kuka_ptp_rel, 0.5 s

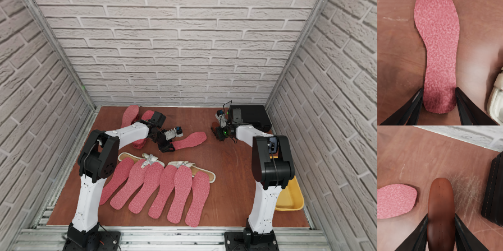R joints 4 118 78 -14 -11 -15, 510 -239 57, 57 23 -79, 37 -93 0, 43. L joints -25 132 97 -34 21 43, 441 32 18, 15 -47 -87, -95 -32 1, 56. Camera -52 -57 802, 63 -1 -78, 0 -100 1

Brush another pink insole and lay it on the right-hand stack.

R: PTP_REL {A1 9.22, A2 -1.80, A3 -2.27, A4 1.31, A5 5.63, A6 7.19}
R: GRIP(28.3)
L: PTP_REL {A1 -0.01, A2 -0.10, A3 -0.11, A4 0.00, A5 0.00, A6 -0.01}
L: GRIP(45.9)
